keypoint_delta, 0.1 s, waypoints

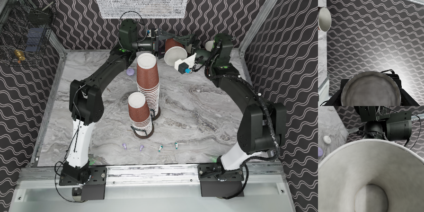R 70 521 504, -88 11 46, 0 -98 22, 90. L 57 529 542, 100 3 7, 2 -97 23, 66. Camera 830, 0 90 43, 100 0 0

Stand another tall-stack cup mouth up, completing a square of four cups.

R501503501500503499501494501 L501504501501504500500495501
